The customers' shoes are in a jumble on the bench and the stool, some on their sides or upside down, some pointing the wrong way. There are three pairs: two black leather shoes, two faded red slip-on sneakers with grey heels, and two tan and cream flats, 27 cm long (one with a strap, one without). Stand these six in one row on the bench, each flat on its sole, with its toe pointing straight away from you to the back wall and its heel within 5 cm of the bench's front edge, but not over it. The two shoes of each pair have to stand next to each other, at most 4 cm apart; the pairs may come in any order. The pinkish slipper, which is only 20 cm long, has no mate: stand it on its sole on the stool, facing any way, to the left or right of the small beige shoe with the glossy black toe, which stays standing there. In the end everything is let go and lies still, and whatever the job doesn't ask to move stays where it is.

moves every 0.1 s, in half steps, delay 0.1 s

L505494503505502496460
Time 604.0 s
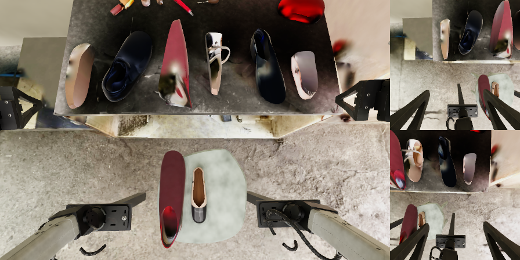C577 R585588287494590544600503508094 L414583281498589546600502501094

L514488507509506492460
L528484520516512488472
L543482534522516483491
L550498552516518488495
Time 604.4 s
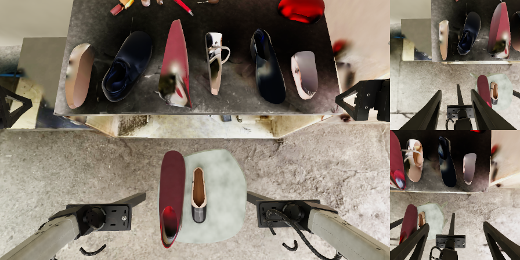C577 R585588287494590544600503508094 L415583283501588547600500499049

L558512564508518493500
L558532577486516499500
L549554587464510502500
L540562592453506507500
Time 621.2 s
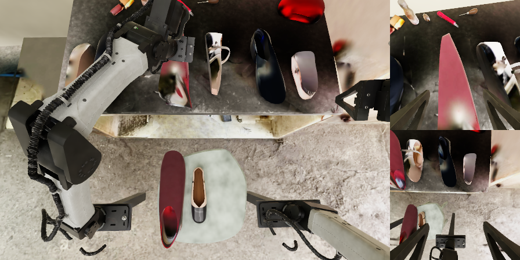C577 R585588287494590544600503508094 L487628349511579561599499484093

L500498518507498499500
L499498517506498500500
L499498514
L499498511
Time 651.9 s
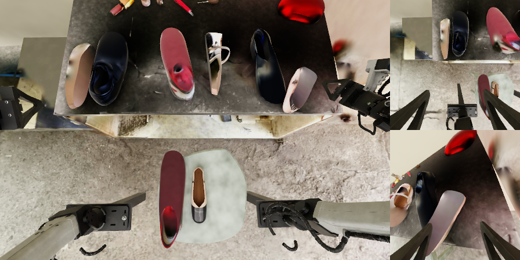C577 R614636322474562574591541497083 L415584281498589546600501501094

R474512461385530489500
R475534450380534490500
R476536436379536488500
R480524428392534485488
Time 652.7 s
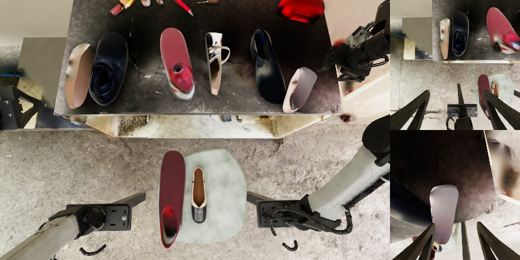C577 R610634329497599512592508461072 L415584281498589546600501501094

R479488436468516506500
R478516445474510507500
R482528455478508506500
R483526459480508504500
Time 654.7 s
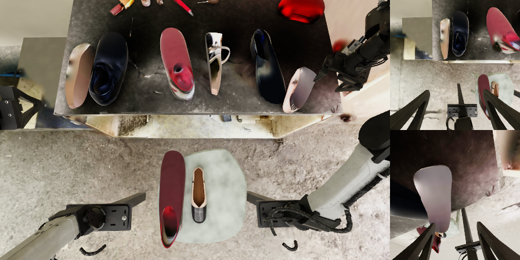C577 R607636320495600497588503452072 L415584281498589546600501501094

hold
hold
hold
R499502508504504499522
R499504514509506495522
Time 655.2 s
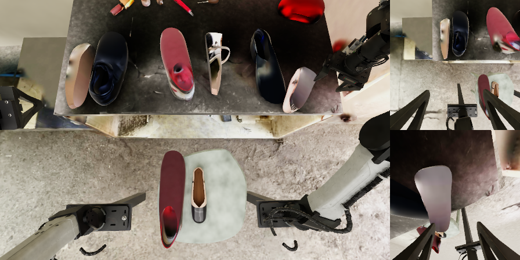C577 R607635320495600497588503452077 L415584281498589546600501501094

R497506527521512484512
R498506544535516473500
R500504561550520460500
R509500577560522448500
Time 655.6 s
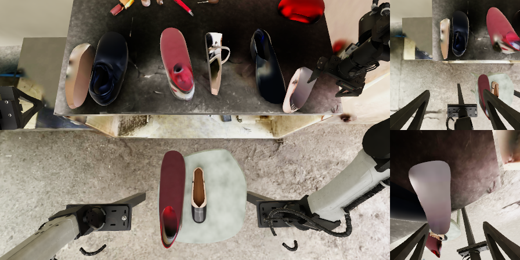C577 R605637318502600500586498449093 L415584281498589546600501501094

R516496586563522448500
R523492594562522452500
R524486595554514464500
R522484589544508478500
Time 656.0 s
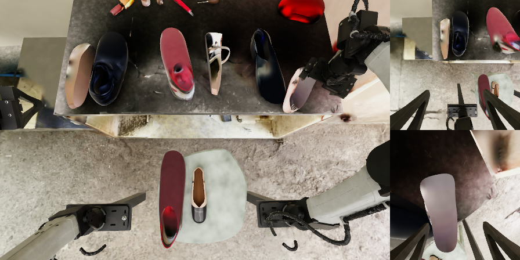C577 R603640323524596518582490444093 L415584281498589546600501501094

R515478572531492487500
R506476556518480490500
R490466540513476500500
R478454532511476506500
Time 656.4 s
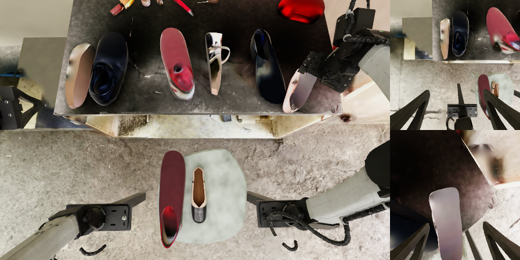C577 R604639328528592526583490444093 L415584281498589546600501501094

R475466535513482512500
R476484537515486514500
R483504533512488511500
R491518532509490508500
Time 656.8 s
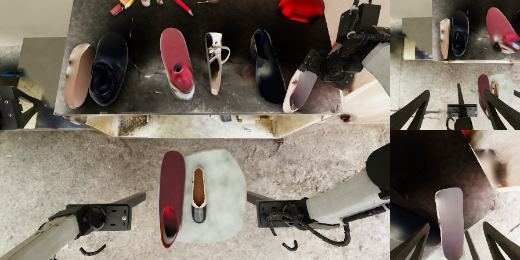C577 R602637330524592529586494449093 L415584281498589546600501501094

R494516529508492506500
R495516531510492505500
R498512531510494505500
R498512531510494505500
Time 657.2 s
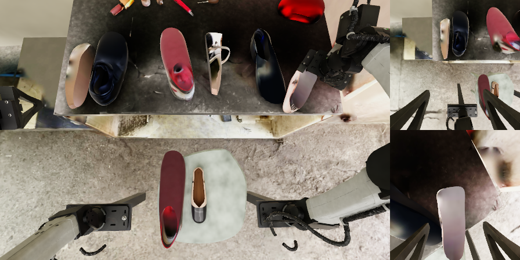C577 R602637330522593530586495450093 L415584281498589546600501501094

R498512531508494503500
R498512531508494503500
R499512527508494503500
R500512521507496502500
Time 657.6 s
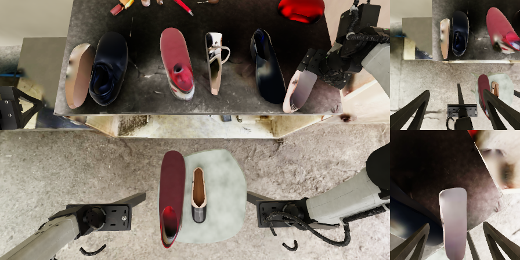C577 R601637331521592532587497451093 L415584281498589546600501501094

R499514514
R500516506
R500514500
R500510497
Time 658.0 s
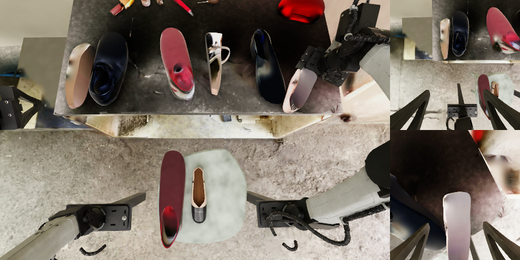C577 R601638334520591535588499453093 L415584281498589546600501501094

R500502497
hold
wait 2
R503514500
R505528503
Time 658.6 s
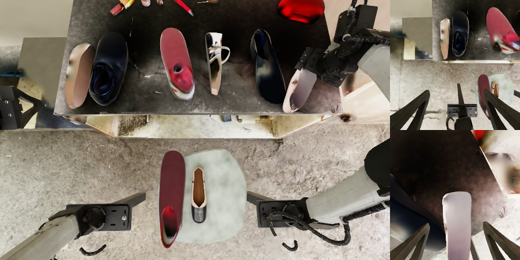C577 R601639334519592535588499453093 L415584281498589546600501501094

R511556509
R516576515
R515560514
R513548515
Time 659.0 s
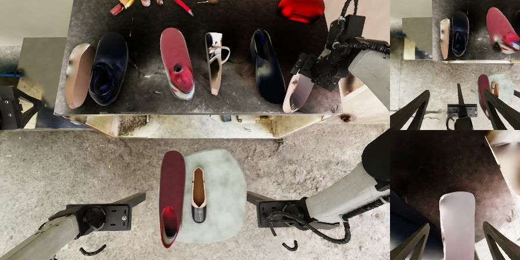C577 R601648334519593533588498453093 L415584281498589546600501501094

R511534519
R513532521507500499500
R512538516
R511526509
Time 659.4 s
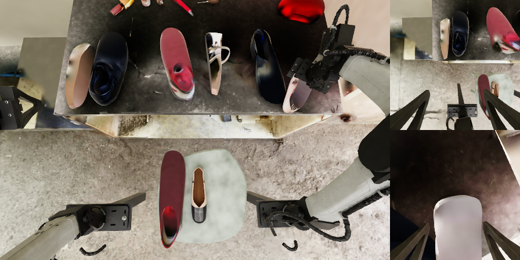C577 R602655335520592534588498453093 L415584281498589546600501501094

R508512506
R505500506
R505498506
R505498503
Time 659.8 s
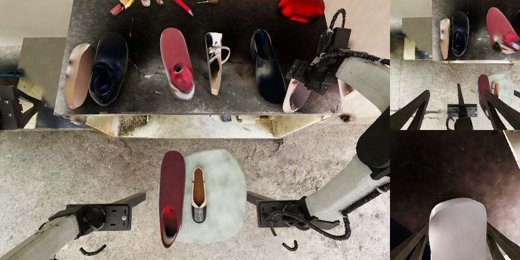C577 R603657336520592534588498453093 L415584281498589546600501501094

R504498502
R506500500500502500460
R503500500500502500460
R501500502500500500472
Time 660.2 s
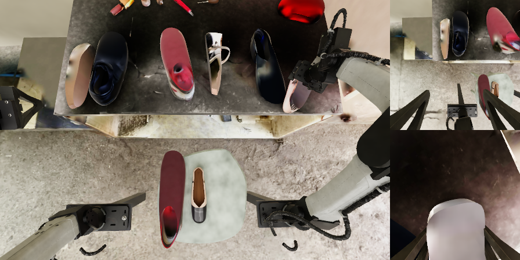C577 R603657336520592534588498453076 L415584281498589546600501501094

R500498500500500500471
R500498500500500500471
R498482501
R500466500
R498438501
R497410503500502503490
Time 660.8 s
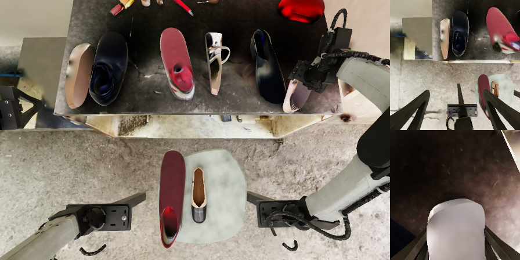C577 R603657336520592534588498453076 L415584281498589546600501501094

R486400512505506509490
R476404515507512515490
R474424507506512516490
R473438502506514516490
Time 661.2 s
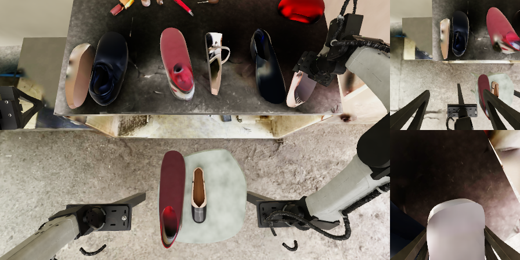C577 R603648339518592535587501451076 L415584281498589546600501501094

R480452496505510512490
R485458495504508507490
R489458499504506505490
R490456501505506503490
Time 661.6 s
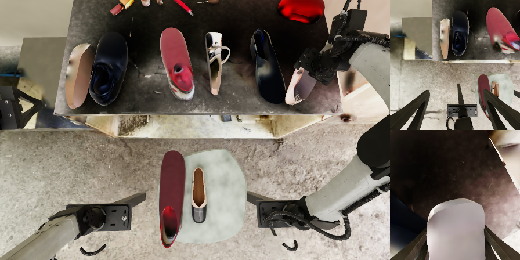C577 R601647339515593534585505448076 L415584281498589546600501501094

R491456502507504502490
R491456502507504502490
R491458502506502500490
R493460504506502500490
